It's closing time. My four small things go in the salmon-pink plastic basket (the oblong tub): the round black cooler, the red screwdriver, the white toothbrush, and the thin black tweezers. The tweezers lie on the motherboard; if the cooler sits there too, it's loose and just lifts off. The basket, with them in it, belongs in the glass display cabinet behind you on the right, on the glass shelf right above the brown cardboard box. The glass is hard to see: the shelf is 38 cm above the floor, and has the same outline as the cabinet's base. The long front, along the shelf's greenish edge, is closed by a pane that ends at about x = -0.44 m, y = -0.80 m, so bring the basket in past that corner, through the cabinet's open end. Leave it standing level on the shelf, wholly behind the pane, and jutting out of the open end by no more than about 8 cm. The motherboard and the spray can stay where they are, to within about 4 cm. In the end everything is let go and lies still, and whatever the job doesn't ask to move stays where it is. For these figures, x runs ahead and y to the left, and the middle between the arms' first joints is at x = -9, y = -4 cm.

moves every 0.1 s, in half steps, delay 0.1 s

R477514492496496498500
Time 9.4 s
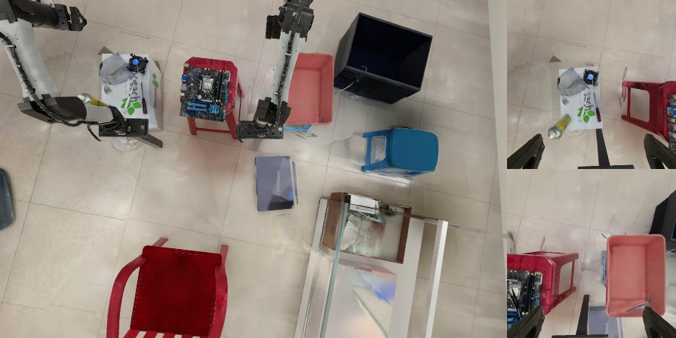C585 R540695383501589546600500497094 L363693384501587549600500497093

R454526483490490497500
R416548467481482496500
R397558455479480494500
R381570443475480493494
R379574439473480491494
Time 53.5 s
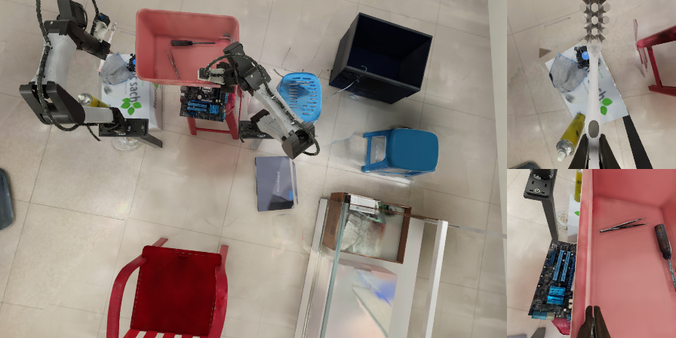C585 R474721348430569517500477597003 L370733384498595532590516459011

L587348487513528513490
L601362487512536519490
L623392489509544525490
L630414492507548531490
L638438493506550538490
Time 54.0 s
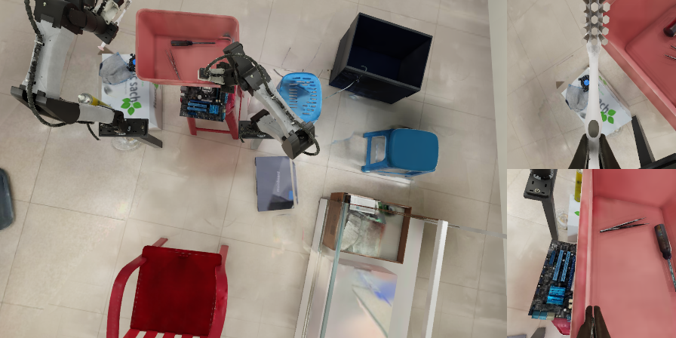C585 R474721348430569517500477597003 L395703386502590544572530437011

L638446497511550541490
L641466499512550541490
L641478501512552541490
L637512505508548539490
L634538510504546538490
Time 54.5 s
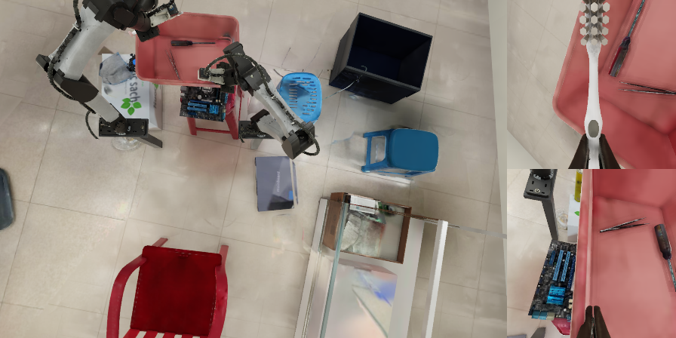C585 R474721348430569517500477597003 L432697387500588548532545417011

L604584517494534533490
L583612523487524526490
L547620521490514515490
L530618519494506505490
L517604510
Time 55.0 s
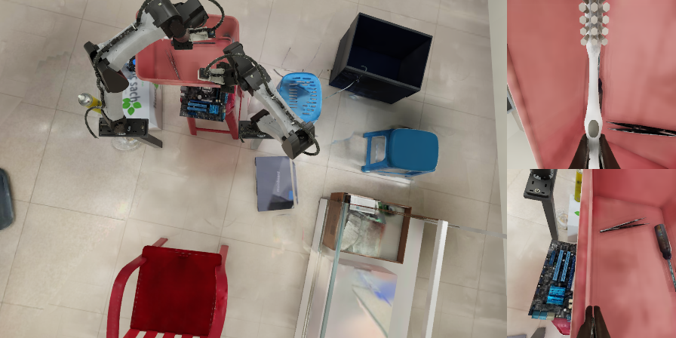C585 R474721348430569517500477597003 L451720389490591541506541409011

L520580514507502487490
L520548514510502483490
L520520514512502481490
L520496514512500481490
L511496511509500487490
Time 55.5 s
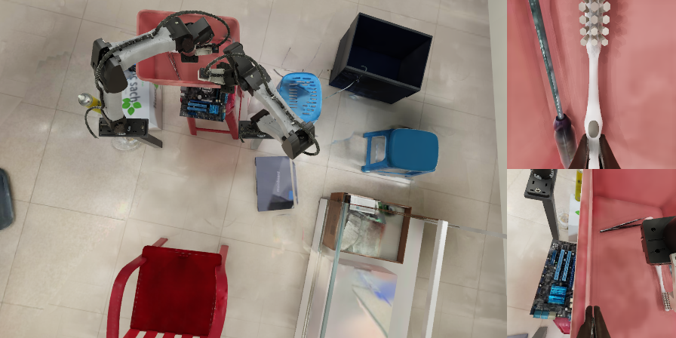C585 R474721348430569516501478597003 L452741389488591539504540408011

L507492507505500489490
R496498502 L502488504505500491490
R496496504 L502484502503500494490
R496496504 L500482500503500494490
R496496504 L500482500503500494490
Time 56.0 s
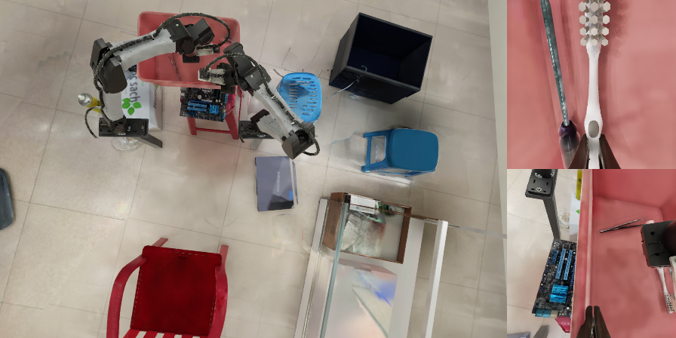C585 R475721347430570516500479598004 L453742390491591541505541409011

R496496504 L500482500503500494490
R496496504 L500482500501500494490
R496496504 L500484500
L500492500
hold
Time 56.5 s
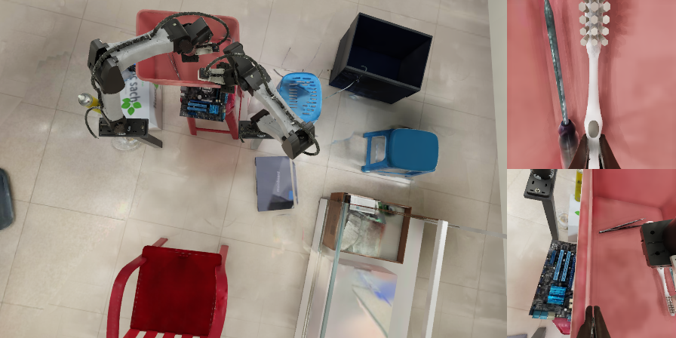C585 R474721348430569517500477597004 L453740390493590542505543410011

hold
hold
hold
L500502500500500500514
L500502500500500500513
L500502500500500500510
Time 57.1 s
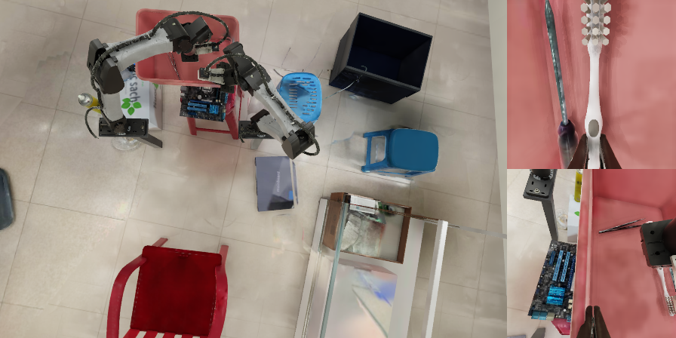C585 R474721348429569517500476597004 L453740390493590542506542410018

R504504498
R504504498
R502504498
R502504496
R502504496
R504504498 L498486498
R502504498 L498470498
R502504498 L498432498
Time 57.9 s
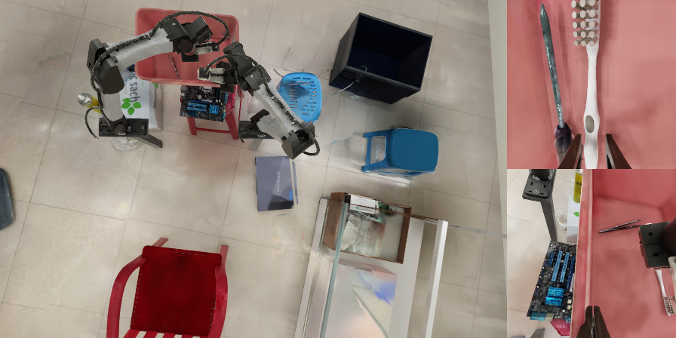C585 R474720348429568517501476597004 L453740390493591542506542409023

R502504498 L502396502
R502506498 L484366502501492494500
R502506498 L457362497497484494500
R502506498 L403386498491462489500
R502506498 L364400503488442479500
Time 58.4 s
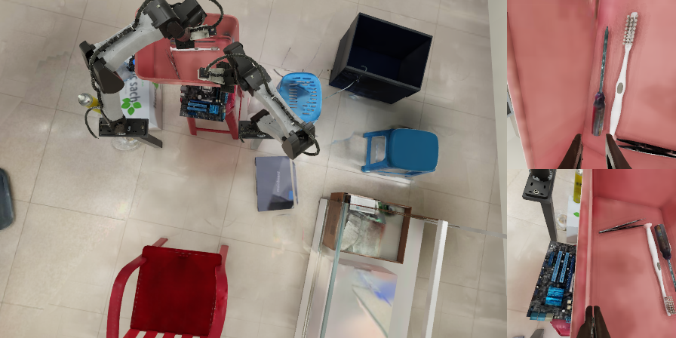C585 R474720348429568518501476597004 L452716392499589545513545412023

R502506498 L334424506487426471500
R502506498 L330424508490420463500
R502504498 L338438510493418456507
R502504500 L346456511491418457507
R502504500 L355482514491416457515
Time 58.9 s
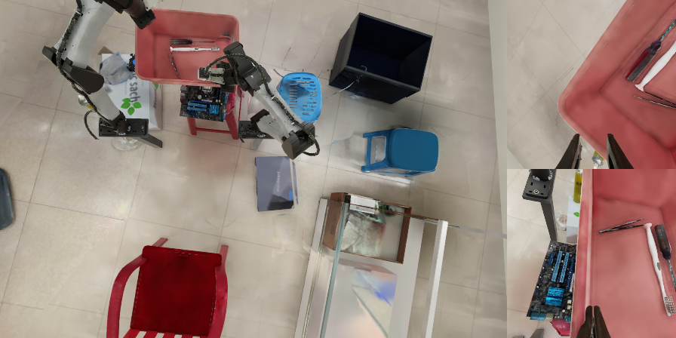C585 R474720348429568517501476597004 L418699397497591541562534429027

R502504500 L361494519491416459511
R502504500 L369516520494416460517
R502504500 L376528528498416462512
R502504500 L395566534499414468518
L412592544501412472512
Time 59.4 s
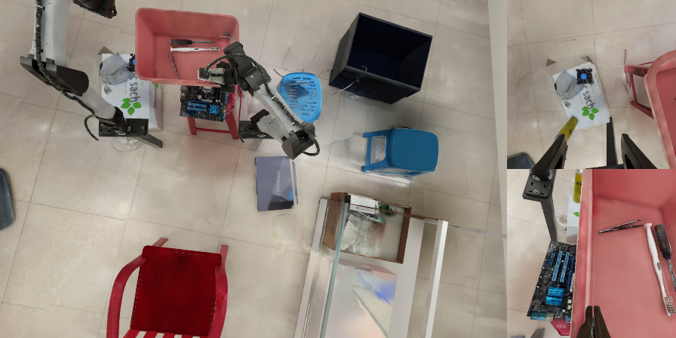C585 R474720348429568517501476597004 L385702401495594533597513478054

L435622551502412480517
L448638558504412483512
L457648563509412489517
L459660567508412495511
L459666565508412499513
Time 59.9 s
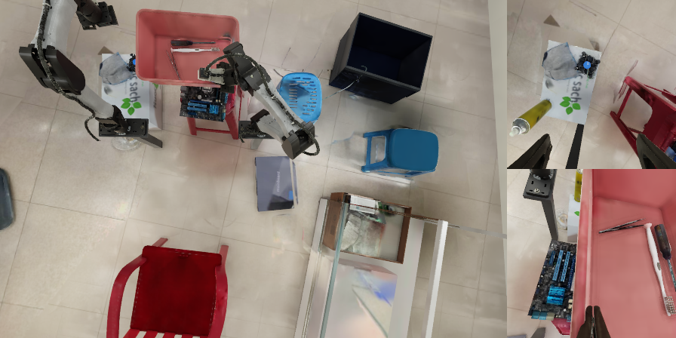C585 R474721348430569517500477597004 L372730404490597521595503531082

L459666563508414501508
L458668557510416503500
L457668553511418505500
L461672547511422507500
L462674542511426507500
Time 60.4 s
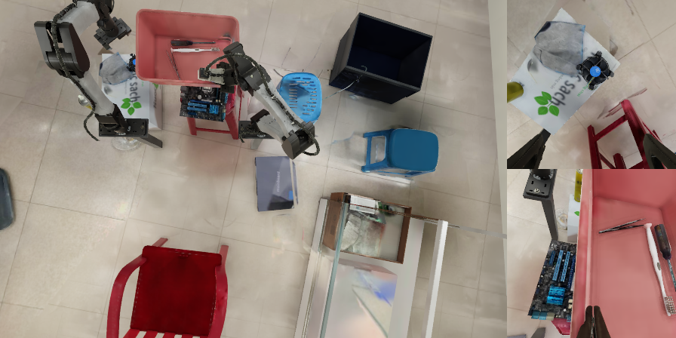C585 R474721348430569517500477597004 L366766409483598511569504573092

L465670534511434507500
L467664530511444507500
L474640523511458507500
L480618518509472507500
L484580518509482507500
